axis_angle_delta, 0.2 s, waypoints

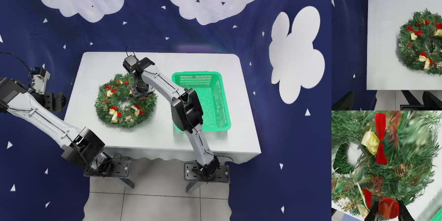R 331 90 122, 8 11 -99, 48 -88 -6, 26. L 186 397 307, 55 -1 -83, 0 -100 1, 92. Camera -171 -43 953, 46 2 -89, 4 -100 1

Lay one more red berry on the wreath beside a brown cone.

right position: -0.1 -0.4 -4.7; rotation: -0.74 0.67 0.00 4.0; gripper: 0.0
left position: 0.0 0.0 0.0
